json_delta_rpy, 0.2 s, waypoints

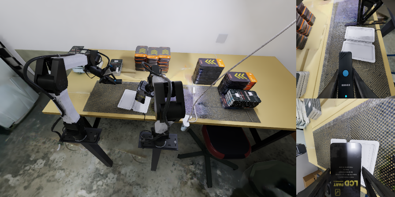R 293 -106 96, 34 50 -80, -8 -83 -55, 71. L 346 89 130, 10 -69 -72, -99 -4 -10, 31. Camera -277 -185 737, 63 5 -78, 7 -100 0

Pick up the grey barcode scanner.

{"right": {"position": {"x": 0.6, "y": -8.0, "z": -10.0}, "rotation": {"roll": -11.0, "pitch": -0.6, "yaw": -3.3}, "grip": 0.69}, "left": {"position": {"x": 28.4, "y": 22.2, "z": -10.0}, "rotation": {"roll": 3.3, "pitch": -0.4, "yaw": -0.8}, "grip": 0.26}}
